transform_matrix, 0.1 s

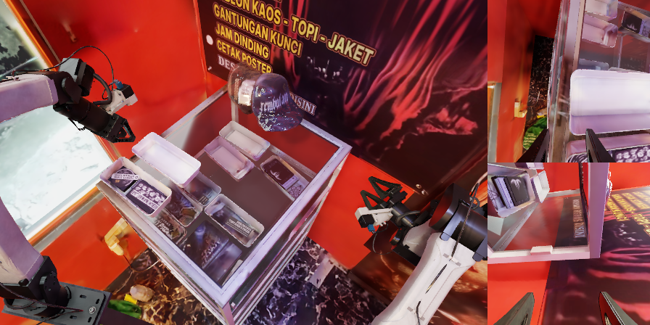R 458 -385 172, 71 70 -7, 13 -3 99, 65. L 413 305 304, 27 -35 -90, -38 -89 23, 37. Camera -22 -103 928, 55 10 -83, 19 -98 0
right matrix: -0.691 0.133 0.711 0.458 0.714 -0.029 0.700 -0.385 0.114 0.991 -0.074 0.172; gripper: 0.065
left matrix: 0.882 -0.384 0.272 0.413 -0.283 -0.894 -0.347 0.305 0.377 0.229 -0.898 0.304; gripper: 0.037

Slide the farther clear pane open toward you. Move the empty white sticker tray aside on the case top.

right matrix: -0.768 0.048 0.639 0.494 0.641 0.031 0.767 -0.359 0.017 0.998 -0.054 0.128; gripper: 0.064
left matrix: 0.872 -0.399 0.283 0.418 -0.289 -0.887 -0.361 0.302 0.396 0.233 -0.888 0.308; gripper: 0.036
